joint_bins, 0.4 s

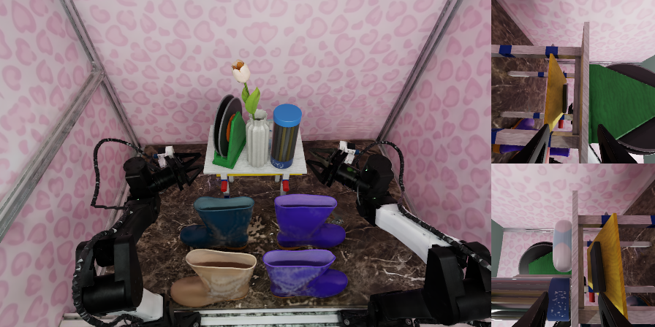R joints 7 80 46 35 -43 90, 393 -140 297, 64 77 0, 0 0 -100, 51. L joints 8 86 48 35 63 -89, 398 208 281, 57 -82 -3, 4 0 100, 51. Camera -119 55 892, 64 1 -77, -1 -100 -2

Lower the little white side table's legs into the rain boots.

128 128 128 128 128 128 143 128 129 129 128 129 128 144
